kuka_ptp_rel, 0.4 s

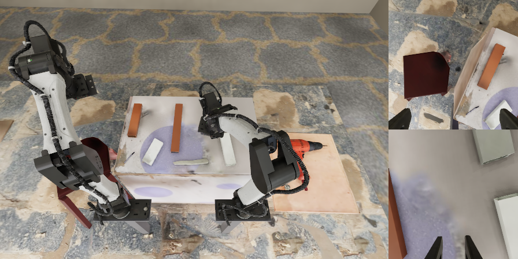R joints 24 86 57 -40 3 35, 305 -104 237, 35 9 -93, -18 -97 -16, 24. L joints 23 88 108 -83 0 0, 306 358 457, 43 18 -89, 39 -92 0, 94. Camera -186 -30 1007, 55 -1 -84, 0 -100 2

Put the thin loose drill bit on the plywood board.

R: PTP_REL {A1 10.00, A2 7.01, A3 7.69, A4 -4.14, A5 1.50, A6 12.83}
R: GRIP(23.9)
